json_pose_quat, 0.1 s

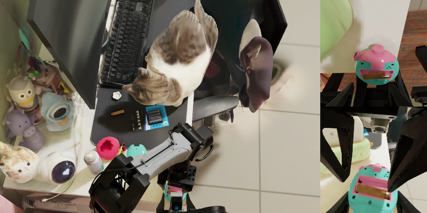R 158 -51 13, 95 -11 -30, -12 -99 0, 69. L 177 -46 49, -29 14 -95, -32 -95 -4, 54. Camera -115 27 1219, 43 -5 -90, -11 -99 0
{"right": {"position": [0.158, -0.051, 0.013], "rotation": [0.035, 0.806, -0.047, 0.589], "gripper": 0.069}, "left": {"position": [0.177, -0.046, 0.049], "rotation": [0.046, -0.974, 0.157, 0.154], "gripper": 0.054}}

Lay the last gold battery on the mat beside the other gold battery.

{"right": {"rotation": [0.035, 0.807, -0.047, 0.588], "gripper": 0.063}, "left": {"position": [0.173, -0.051, 0.049], "rotation": [0.033, -0.976, 0.159, 0.143]}}
